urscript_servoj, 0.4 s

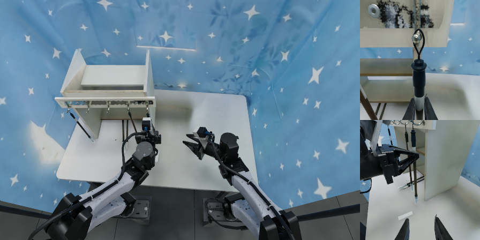R joints 18 55 24 16 -43 -9, 249 -28 215, 46 87 -18, 88 -47 -1, 29. L joints -36 56 19 36 -40 0, 312 138 238, 100 7 -2, 7 -100 -2, 10. Camera -117 10 947, 53 0 -85, 3 -100 2
servoj([0.3068, 0.9613, 0.4168, 0.2833, -0.7556, -0.1631]) # right
rq_move(173) # right
servoj([-0.6313, 0.9823, 0.3320, 0.6208, -0.6926, 0.0053]) # left
rq_move(227) # left

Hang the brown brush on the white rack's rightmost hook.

rq_move(172) # right
servoj([-0.6170, 1.0043, 0.3312, 0.6522, -0.6767, 0.0058]) # left
rq_move(255) # left
